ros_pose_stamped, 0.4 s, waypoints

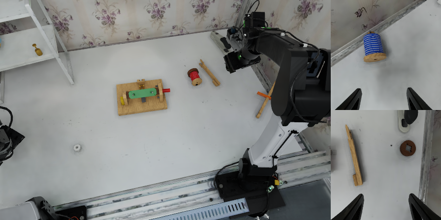R 407 -405 112, 45 -12 -88, 10 -98 19, 68. L 257 451 62, 35 47 -81, 80 -59 0, 67. Camera -115 -8 712, 52 -12 -84, -21 -98 0
right_pose: {position: {x: 0.4075, y: -0.4053, z: 0.1122}, orientation: {x: 0.968, y: 0.071, z: 0.229, w: 0.079}}
right_gripper: {position: 0.0682}
left_pose: {position: {x: 0.2572, y: 0.4514, z: 0.0615}, orientation: {x: -0.850, y: -0.428, z: -0.274, w: 0.140}}
left_gripper: {position: 0.0669}

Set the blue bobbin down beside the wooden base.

right_pose: {position: {x: 0.4829, y: -0.4757, z: 0.0712}, orientation: {x: 0.964, y: -0.065, z: 0.259, w: 0.021}}
right_gripper: {position: 0.0691}
left_pose: {position: {x: 0.2656, y: 0.4846, z: 0.0533}, orientation: {x: -0.798, y: -0.499, z: -0.285, w: 0.178}}
left_gripper: {position: 0.0658}
